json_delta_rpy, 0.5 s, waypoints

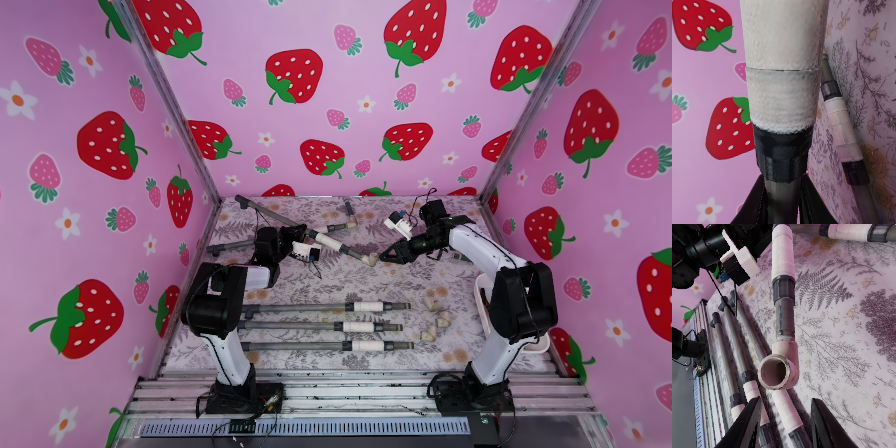R 346 -96 165, 4 82 -57, 68 -45 -59, 38. L 479 167 131, 83 -50 -25, -21 14 -97, 22. Camera -133 45 894, 64 1 -77, -1 -100 -2

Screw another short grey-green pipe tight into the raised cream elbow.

{"right": {"position": {"x": 39.6, "y": -70.2, "z": -10.0}, "rotation": {"roll": -2.3, "pitch": 10.9, "yaw": -23.7}, "grip": 0.40}, "left": {"position": {"x": 45.1, "y": 9.7, "z": 10.0}, "rotation": {"roll": -5.4, "pitch": -5.9, "yaw": -0.3}, "grip": 0.00}}
